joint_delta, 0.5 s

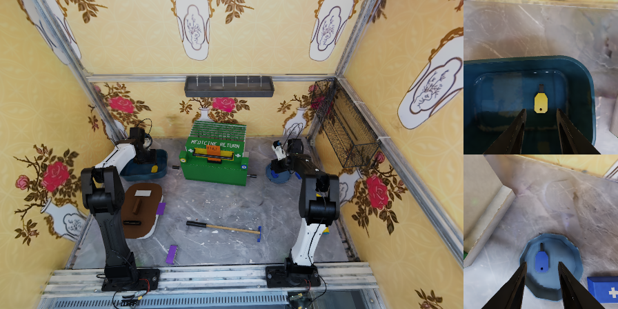R joints -6 111 76 -24 -15 -22, 479 -311 79, 54 19 -82, 34 -94 0, 47. L joints 3 125 101 -42 1 0, 521 334 79, 42 1 -91, 4 -100 1, 45. Camera -130 -64 895, 64 -2 -77, -2 -100 1

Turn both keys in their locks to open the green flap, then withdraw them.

R500503500499501502499 L501506504496500503499
